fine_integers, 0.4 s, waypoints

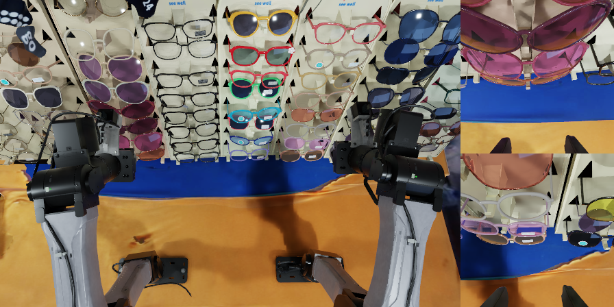R 270 -257 278, 48 3 -88, 3 -100 -2, 43. L 254 254 274, 46 -2 -89, -1 -100 2, 43. Camera 48 18 903, 33 -2 -94, -1 -100 2
26965,-25701,27814,-30201,-355,-7691,4347,25368,25364,27392,30286,-126,7458,4295

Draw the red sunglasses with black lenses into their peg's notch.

28889,-22437,28089,-28327,-753,-11942,0,24980,19856,28021,28419,-606,11431,0
